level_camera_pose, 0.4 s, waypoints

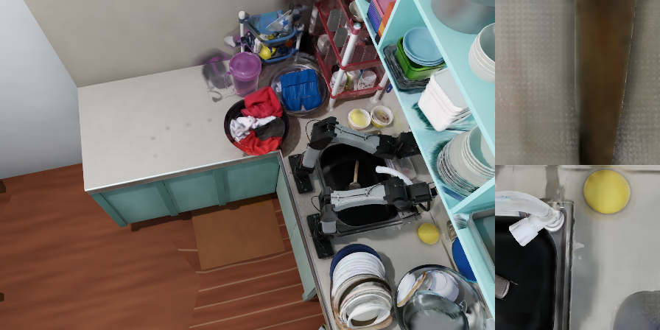R 606 1502 536, 46 88 12, 25 0 -97, 92. L 762 1421 777, 97 -2 24, 24 -1 -97, 50. Camera 1964, 0 90 43, 100 0 0
R651875384546588512525500403092 L691855444597498524524499403050

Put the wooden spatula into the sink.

L700860445598503521521501402050
